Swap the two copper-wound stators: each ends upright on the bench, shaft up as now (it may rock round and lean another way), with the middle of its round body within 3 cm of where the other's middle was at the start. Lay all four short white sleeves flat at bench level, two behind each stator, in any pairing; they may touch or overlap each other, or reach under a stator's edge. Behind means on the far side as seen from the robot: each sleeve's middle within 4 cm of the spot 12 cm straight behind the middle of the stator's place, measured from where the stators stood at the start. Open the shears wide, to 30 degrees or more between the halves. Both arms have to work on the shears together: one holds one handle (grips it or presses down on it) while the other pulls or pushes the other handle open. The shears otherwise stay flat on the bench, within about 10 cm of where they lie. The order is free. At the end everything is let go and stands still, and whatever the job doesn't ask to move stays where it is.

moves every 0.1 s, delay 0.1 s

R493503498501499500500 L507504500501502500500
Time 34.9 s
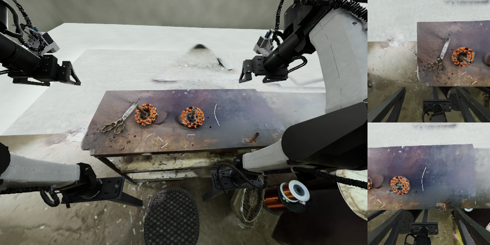C552 R573563355497589546600501506094 L404563342497589545600500508094

R487506496502499500500 L515509501502503499500
R470513491505497499492 L533520501506507498489
R458515486509497498492 L547525502510510498489
R449519483513497498488 L557528503514512498486
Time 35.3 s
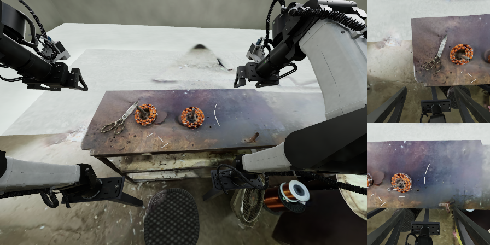C552 R564570352494590544599501513087 L413572341502590543600497500084

R448522485515499498492 L560527509517511497491
R448524490516501499489 L559530515518510496488
R448523494516503500493 L558531520518508496492
R449524499517505501489 L551530526519508495487
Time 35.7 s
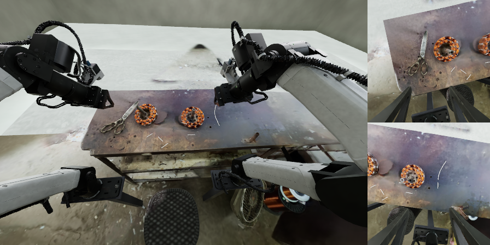C552 R543582343491587549596496526072 L434588339513586549598496481068

R450524502518506502493 L546527531520508494490
R456526509518506503489 L533520535520507493488
R461526516519506504492 L527514536520508493493
R472524525517505504490 L519505533517507494495
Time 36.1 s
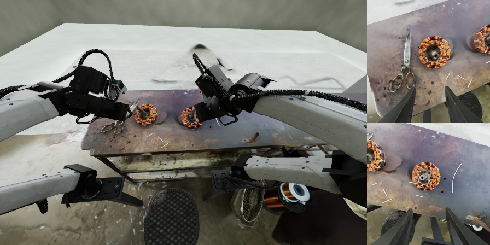C552 R529594339490582556595491530060 L444601343520581555596495473054

R479519529517503504494 L516501527514507495500
R487507529515502505500 L514493519511507496500
R490500525512501504500 L511492513509506496500
R493494519510501503500 L509493507506505497500
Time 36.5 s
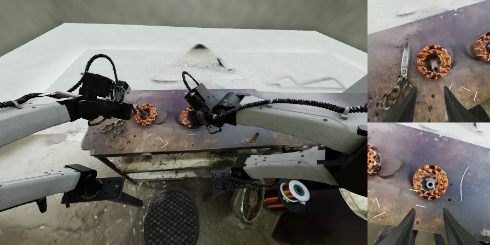C552 R523604345489576564595490528052 L447603350524574563595495470051

R497493514508501501500 L508496504504504498500
R501494510506501500500 L507496502503504498500
R503495508504502499500 L506497502503504498500
R504496507504502499500 L505498501502504499500
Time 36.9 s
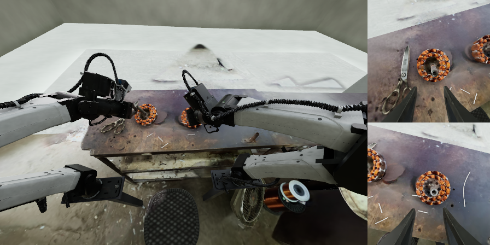C552 R521604346487573567595491528052 L448603351525573564595495469051

R504496506503502499500 L504498501501503499500
R503497505503502499500 L502498501
R502498503 L501498500
R501499502
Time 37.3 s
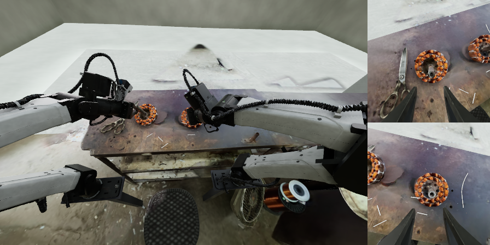C552 R522603348488572569596490527052 L449602351528572564594494465051

R501500500
hold
hold
hold
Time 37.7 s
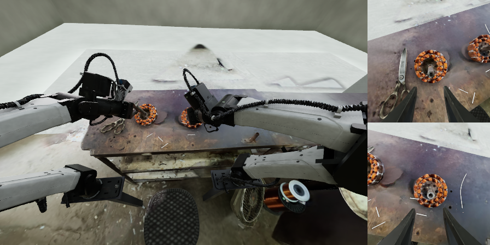C552 R522603348489571570596489526052 L449602351528572564594494465051

hold
R499505505 L502504505
R499510511 L504509510
R498514517499499500494 L507514516500499501495
R495516519499498501494 L508516520501499501495
R491514519500497503495 L509514520
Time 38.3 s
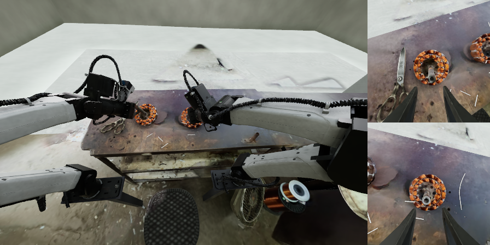C552 R524606352493572570596486523048 L450606353528573562593494465047

R488513517500496504500 L508511520503498500500
R488510515500496504500 L506508518504498500500
R488508513500496504500 L505508517504498501500
R489506511500496504500 L504506514503497501500
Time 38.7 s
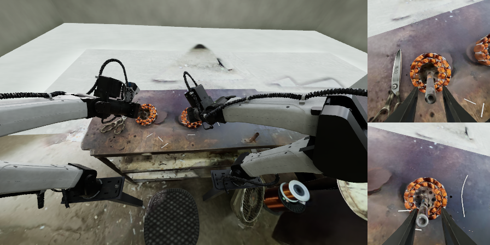C552 R524611357494571570596486523044 L453610358529573562593494464046

R489506509499496504500 L503507512502497501500
R490505506499496504500 L502505510502497501500
R491504504499496504500 L500503509502497501500
R491502502499496504500 L500501507502497501500
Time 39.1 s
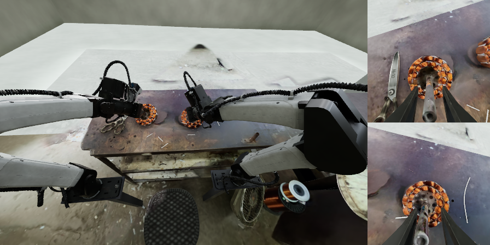C552 R523613361493571570596486524044 L454613361529572562593494463046

R492502500499497503500 L499500505502497501500
R492502499498497503460 L499500504501497501460
R493502498498497503460 L499501504501497501460
R493502498498497503479 L499501503501497501476
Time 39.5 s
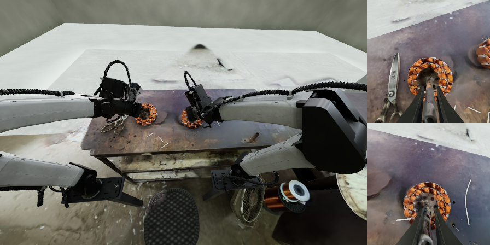C552 R522613361492571570596487524018 L454613361529572563593494463019

R495502498498498502487 L499501503500497501487
R496502498498498501487 L499501503500497501487
R496502498498498501487 L498501503500498501487
R497493499 L498493503
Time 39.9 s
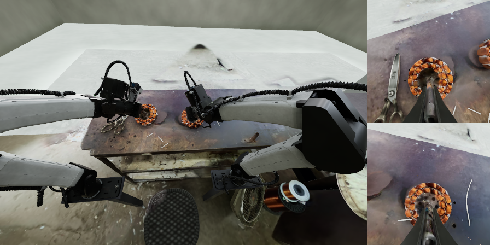C552 R522613361491571570596488525014 L455613361528572564593495464014

R498485499 L498485503
R498477499 L498476502
R498469499 L498468502
R498466500 L498466502
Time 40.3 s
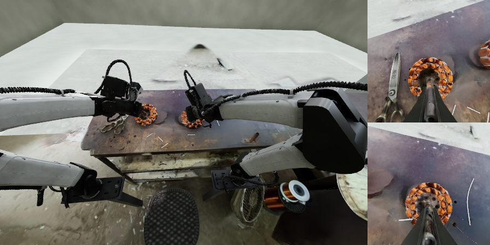C552 R522613360490574566595489527014 L454612361526575561594496465014

R498463503504501502490 L500463504505499498490
R498463507507502503490 L502464507507500497490
R497463509509502504490 L503464508508500496490
R497463510509502504490 L503464509509500496490
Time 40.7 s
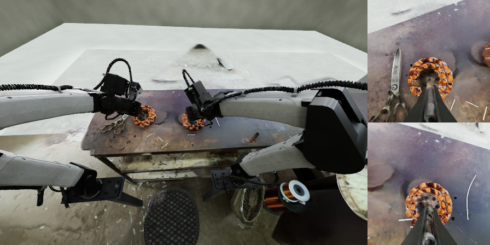C552 R522613358490578562595488529014 L453612360524578558594496466014

R497463511510502504490 L504464510510500496490
R496463511510502504490 L504464510510500496490
R496463511510502505490 L504464510510500496490
R496464512510503505490 L504464511510500496490
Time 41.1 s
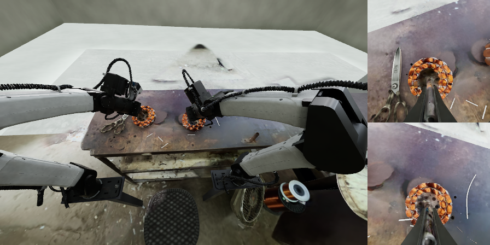C552 R522613357491579561595488530014 L453612359524579557594496466014

R495464514511503506490 L505465512511500495490
R492465517513503507490 L506466515512500495490
R491466520514503508490 L507466518514500494490
R491470520513503507490 L508468520514501494490
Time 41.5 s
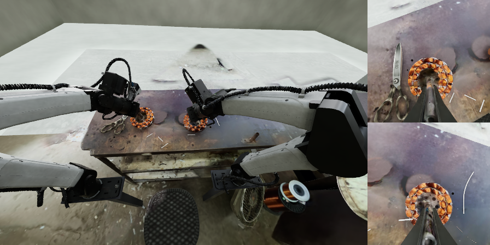C552 R524611356492580559594487530014 L452611357522581554594497467014

R492476518512503506490 L508471520513501495490
R493483516510503505490 L507477519512501495490
R494489512508502504490 L506484516510501496490
R494492509506501504490 L505488513508501497490
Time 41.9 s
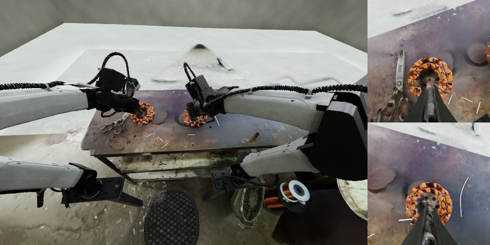C552 R523606359492575565595487527014 L453606359524577560594497467014

R494494507504500504490 L505491510506501497490
R494496505503500503490 L504493508505501498490
R496498503 L504493508505501498490
R497500501 L504493507505501498490
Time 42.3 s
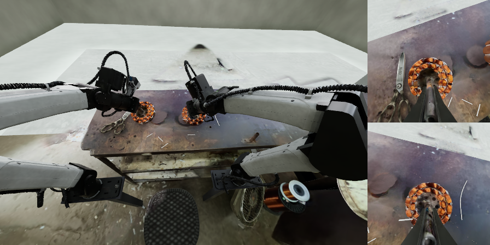C552 R522604360490573568596488526014 L453605360524576560594496466014

L504493508505501498490
L504493508505500498490
L503493508505500498490
L503493508505500498490
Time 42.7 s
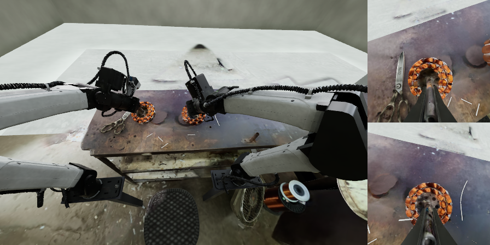C552 R521604360490573568596489526014 L453605360525576560594496466014

L502493508505500498490
L503493508505500498490
L503493508505500499490
L503493508505500499490
R493500501500498500490 L497491506505500499490
R487500501500496500490 L492489504505500499490
R472500501500491501490 L482488497505500499490
R459499503500488501490 L471487491505500499490
R440497505500483501490 L456492481504501500490
R426493505501478502490 L448501472
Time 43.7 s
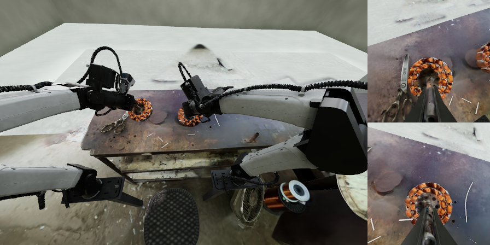C552 R513606359486574566593487534014 L446599359526570566595494468014

R416490505502475503490 L444510465497503502490
R412490503501473504490 L445515460495506502490
R416492502500473504490 L453517460495509501490
R422495500500474503490 L462516462496511499490
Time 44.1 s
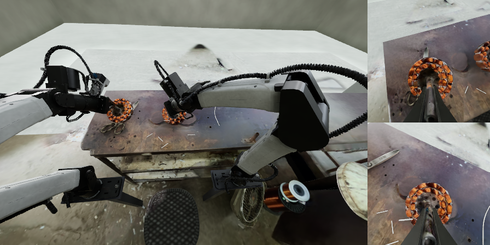C552 R489604361472573562584487553014 L420598351517571568597499477014

R432499499499475502490 L475515467496514497490
R438503498499477502490 L485514471497515494490
R446506497499478502490 L496513476497516493490
R451507496499479503490 L502511480498516491490
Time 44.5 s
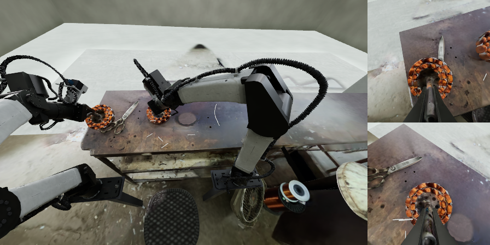C552 R473606362463574557574487566014 L405600343512573567598504479014

R457506495499481504490 L510508487499515489490
R461504495499483505490 L515507491499514487490
R467499496499486506490 L520504496499513486490
R471495496500487506490 L523503498499512486490
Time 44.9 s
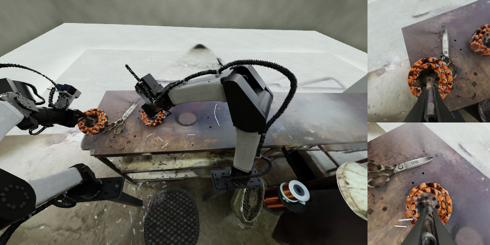C552 R465612362459575551566486574014 L400601339512574566597507475014

R475491496500489507490 L524502499499511485490
R478489497500490507490 L524501499499510485490
R480488497500491507490 L523502499499509485490
R481489497499491507490 L523502499499508484490
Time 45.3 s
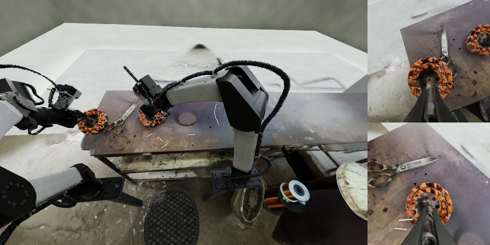C552 R463613362457575550564486576014 L400601339514574566596507472014

R481490496499492506490 L522502498499507485490
R481490496499492506490 L521501497500506487490
R483491496499493506490 L518498497500505489490
R487493496499494505490 L515497499501504491490
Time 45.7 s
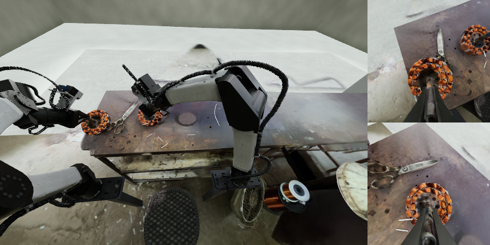C552 R461611362455575549562487577014 L403602338520574564595501469014

R491496496499495504490 L512497500501503493490
R493497498499497504490 L509498500502502495490
R495497500500499503490 L506499500501502496490
R496496502 L504500500500501497490
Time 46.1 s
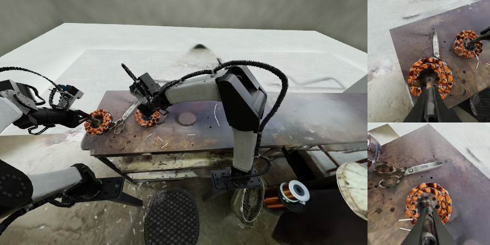C552 R459611360451575545559490580014 L405602338526573564594496466014

R497496503 L503501499
R497496503 L502501499
R497496503
R497496503
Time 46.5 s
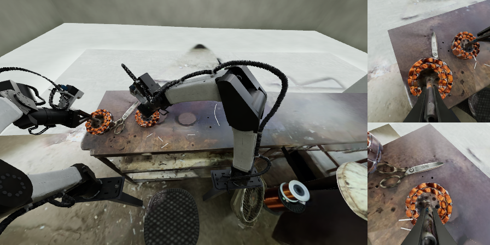C552 R459611360451575545558490581014 L406602338527572564594495466014

R497496503
R497496503
R497496503
R497496503
R496501506502500503490
R496506509
R496509509502500503490
R497511508
R498510506
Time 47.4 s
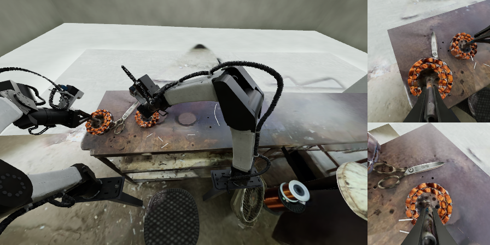C552 R458613361450574545558490581014 L406602338528572564594495466014

R500513504
R502513503
R504513502
R505514501499500499537
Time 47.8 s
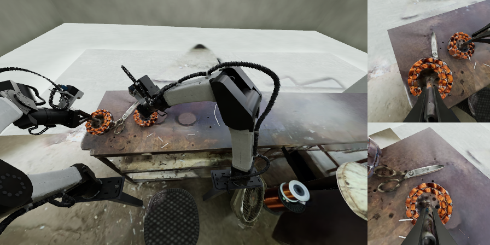C552 R457613362449572546559490580014 L406602338528572564594495466014

R505513501499500499537
R510520497497500496526
R526547487490500485500
R531562483487500480500
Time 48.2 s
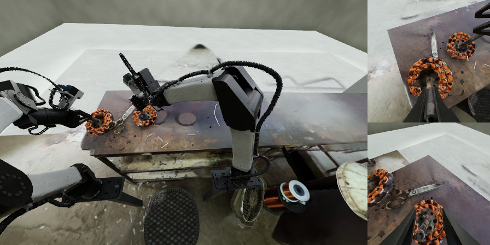C552 R449600367437556554560491579050 L406602338528572564594495466014

R531562483487500480500
R527555483487500481500 L505498496
R522544485489500484500 L510496492500501500490
R520530485490501486500 L522495484500503500490
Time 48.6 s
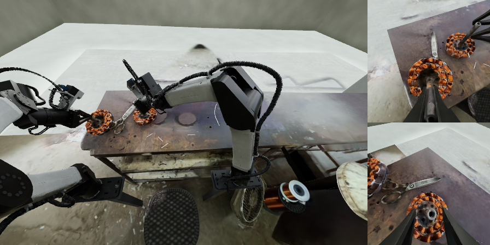C552 R453607366441562552560491579050 L406602338528572563594494466014

R520521484490502487500 L534493476501504501490
R522504481489504488500 L551496466501506501490
R523486479489506490500 L562506457498506499490
R529461476489510492500 L570520452494505497490
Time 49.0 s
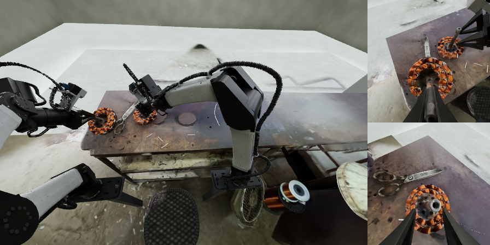C552 R458612363448571547560491579050 L420594332532567567590500457014

R533437475490513494500 L569528453491503497490
R552437474489516494494 L565528464490500500490
R571453471486518492494 L557522479492494502490
R591482472483520489494 L548514507498487505490
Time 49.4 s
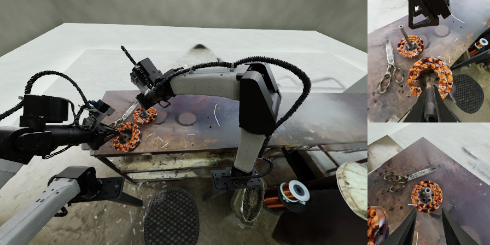C552 R464595359451573548567496574046 L448599313551570549575491434014

R601501475482520487500 L544506535506479505490
R607515477481521486495 L547497567515474503490
R605517476481519487500 L557484585524476499490
R599513473481518489500 L565469596529482493490
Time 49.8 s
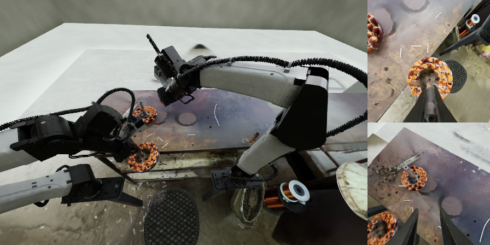C552 R491589356464580548580500560039 L466611305544586525570485430014

R597510471481517490500 L573456599531488489490
R594510468480516491495 L574452602531492487490
R594513465479514491495 L570455604531494488490
R592515463478513491495 L562455610534493489490
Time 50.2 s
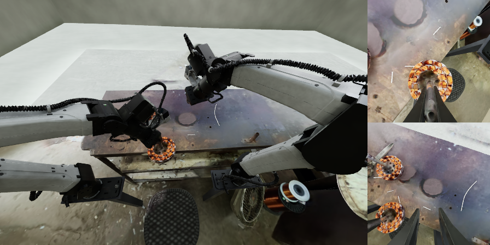C552 R524589354479587546592502539034 L490612319546587519568480429014

R590515460478511492500 L553459613535492491490
R586515458477510493500 L542463608534491493490
R583514457477508494500 L534469589529494496490
R576514457477507495495 L526481569524496498490
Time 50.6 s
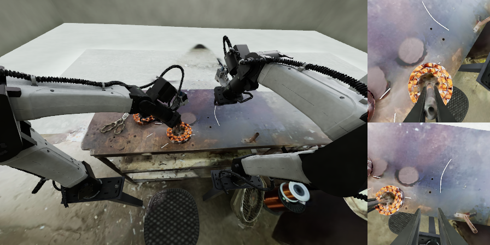C552 R555591352493592538598500518031 L507609343553579530566483427014

R568513457477505497495 L521490558520496500490
R553509460479503499500 L515492549518496500490
R540506465481501500500 L512489547519495499490
R522501471485498502500 L507488543519494499490
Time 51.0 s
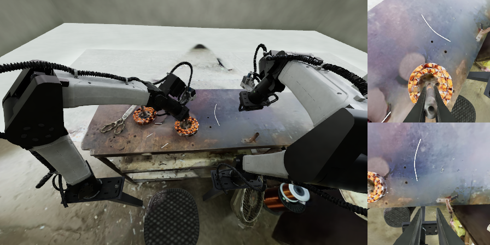C552 R577594346502596528600497505027 L514611350555579529563484424014

R512498476488497503500 L502489540518493500490
R501498478489497504500 L498490537517492501490
R494498480490497504500 L495490534517491501490
R490498481491497505500 L494490533517491502490
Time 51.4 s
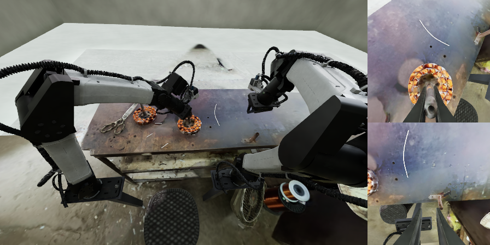C552 R585594344504597524600495506027 L517611352557577529561484422014

R490497481491498505500 L494490533517491502490
R490497481491499505500 L494490532517491502490
R490497481491499505500 L494490533517491502490
R490499481491500504500 L493490532516490502490
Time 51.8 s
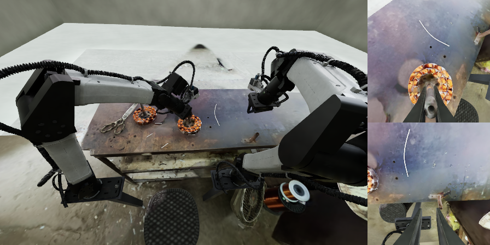C552 R584593344503597523600495507027 L517611353557577529560484422014

R491502482492500504500 L492490531515490502490
R493503484493500503500 L491490528514490502490
R495502488494500502500 L491491525512490502490
R496501492496500501500 L492491520510491502490
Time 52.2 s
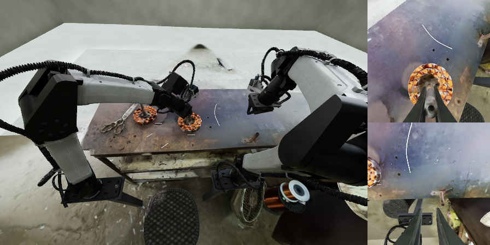C552 R583593341500598518600499507027 L517611357556575535562489422014

R498501496 L494492514508493502490
L497493509506495501490
L500492506505497499490
L502492504504498498490
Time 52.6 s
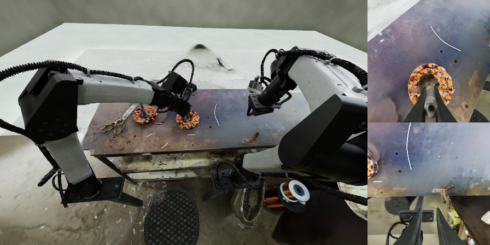C552 R582593339499599516600499507027 L515611360552575541566494425014

L503492503503499498490
L503492502503500498490
L503492503503499497490
L503492503503500497490
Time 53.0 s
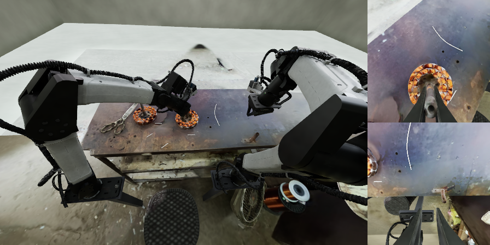C552 R582593339499599516600499507027 L515611360551575542567496426014

L502492503502500497490
L502492502502500498490
L503492502502500498490
L503493501502500498490
L502493502502500498490
L502493502502500498490
L505498505502500498490
L509502507
L509506507502500498490
L509510508502500498490
L509514507502500498490
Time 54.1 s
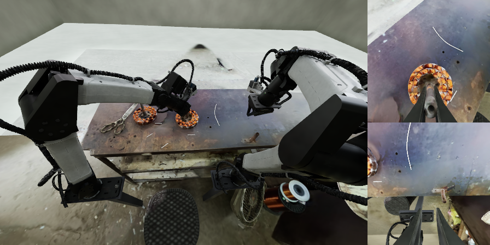C552 R582593339499599516600500507027 L515611361551574543567496426014

L509518507
L508519505
L507517505
L507517505500500500537
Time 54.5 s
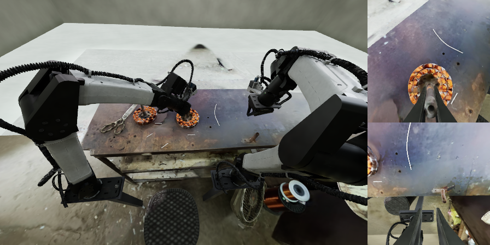C552 R582593339499599516600500507027 L515611361553573544567496426014

L507517504500500500537
L502524500497500503526
L490550487488500512500
L484566482483500517500
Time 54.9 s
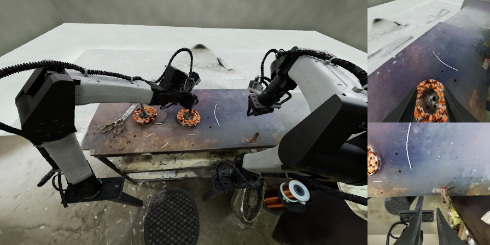C552 R582593339499599516600500507027 L521598367563556554567497426049

L483567481482500517500
L483565481483500517500
L483559481484500516500
L481540480486500514500
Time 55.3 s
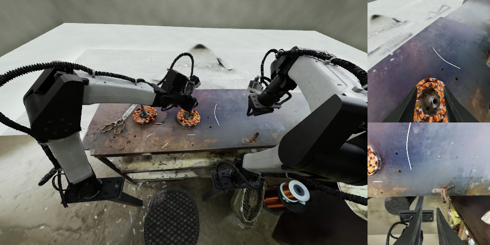C552 R582593339499599516600500507027 L521605367560560552567497426049

L481520480489500511500
L479497480492500508500
L477480479493500506500
L469460474495500505500
